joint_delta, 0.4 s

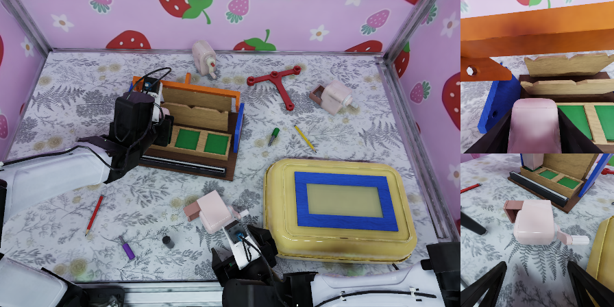R joints 88 86 22 10 44 43, 124 -30 39, 71 41 -58, 51 -86 1, 90. L joints -25 96 48 10 -16 -4, 419 159 100, 80 -8 -60, -18 -98 -10, 56. Camera 0 -3 696, 47 -3 -88, -2 -100 3

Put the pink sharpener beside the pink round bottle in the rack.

L529512535428562473459
